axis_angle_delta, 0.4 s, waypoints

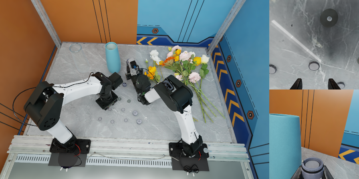R 450 21 150, 91 39 15, 38 -92 12, 25. L 215 127 45, 0 -1 -100, 71 -70 1, 37. Camera -139 -12 837, 51 0 -86, 3 -100 2

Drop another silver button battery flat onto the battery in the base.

right position: 0.0 0.0 0.0; rotation: -0.87 -0.49 0.00 0.1; gripper: 0.0
left position: 0.0 -0.1 -3.5; rotation: 0.32 -0.47 0.82 0.3; gripper: 3.8
